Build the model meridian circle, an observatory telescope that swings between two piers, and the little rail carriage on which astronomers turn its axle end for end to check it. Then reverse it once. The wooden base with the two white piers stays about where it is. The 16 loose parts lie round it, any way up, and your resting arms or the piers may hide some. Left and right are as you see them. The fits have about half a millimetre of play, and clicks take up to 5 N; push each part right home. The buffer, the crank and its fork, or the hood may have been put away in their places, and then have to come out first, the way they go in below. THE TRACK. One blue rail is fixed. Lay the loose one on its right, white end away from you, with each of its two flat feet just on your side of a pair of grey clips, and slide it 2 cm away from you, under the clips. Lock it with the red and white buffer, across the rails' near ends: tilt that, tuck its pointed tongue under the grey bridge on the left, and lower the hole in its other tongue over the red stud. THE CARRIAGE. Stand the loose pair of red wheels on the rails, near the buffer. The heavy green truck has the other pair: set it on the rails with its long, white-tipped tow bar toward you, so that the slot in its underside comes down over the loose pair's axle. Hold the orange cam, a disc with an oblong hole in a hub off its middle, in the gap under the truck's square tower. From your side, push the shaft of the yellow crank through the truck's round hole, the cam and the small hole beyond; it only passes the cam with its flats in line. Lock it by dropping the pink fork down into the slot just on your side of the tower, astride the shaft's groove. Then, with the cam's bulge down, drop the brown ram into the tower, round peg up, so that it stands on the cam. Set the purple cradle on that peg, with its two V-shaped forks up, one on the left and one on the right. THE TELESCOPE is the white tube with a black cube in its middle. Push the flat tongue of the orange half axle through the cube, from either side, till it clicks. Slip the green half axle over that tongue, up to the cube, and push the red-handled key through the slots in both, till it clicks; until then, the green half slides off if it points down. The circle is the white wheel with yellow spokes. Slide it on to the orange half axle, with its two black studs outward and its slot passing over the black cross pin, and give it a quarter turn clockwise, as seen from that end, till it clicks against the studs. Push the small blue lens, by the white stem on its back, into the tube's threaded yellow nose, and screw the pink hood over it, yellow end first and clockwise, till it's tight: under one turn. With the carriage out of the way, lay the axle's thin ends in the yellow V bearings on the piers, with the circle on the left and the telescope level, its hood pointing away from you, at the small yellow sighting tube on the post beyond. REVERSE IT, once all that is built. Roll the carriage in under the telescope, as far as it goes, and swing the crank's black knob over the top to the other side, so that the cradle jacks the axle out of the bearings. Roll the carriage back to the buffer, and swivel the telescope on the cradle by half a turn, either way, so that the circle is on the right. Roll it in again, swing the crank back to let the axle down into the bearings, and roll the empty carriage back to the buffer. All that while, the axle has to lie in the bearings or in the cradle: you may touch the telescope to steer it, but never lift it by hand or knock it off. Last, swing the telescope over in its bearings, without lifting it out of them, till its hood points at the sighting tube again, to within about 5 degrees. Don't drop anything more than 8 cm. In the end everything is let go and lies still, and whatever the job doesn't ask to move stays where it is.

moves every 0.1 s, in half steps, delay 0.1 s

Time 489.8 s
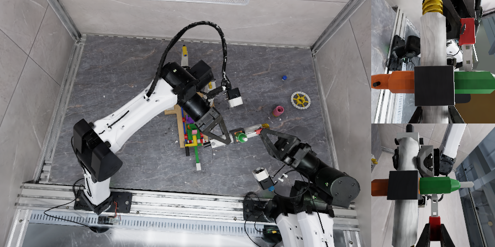C570 R545623287419480554498407462013 L529634284568525431496408462026

R491494493
R491494491504496496490 L504500500
R491494489504494496490 L504500500
R491494489504494496490
